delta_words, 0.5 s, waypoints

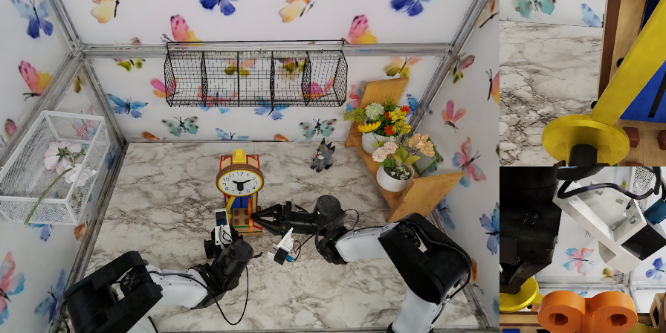R 15 681 406, -99 -1 14, 1 -100 -1, 7. L -77 752 425, -12 25 96, 99 -2 13, 17. Camera 867, 0 76 65, 100 0 0

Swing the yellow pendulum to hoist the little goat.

R left 1 down 4 away 2 tipnear 1 tipright 1 close 7 L right 0 close 1
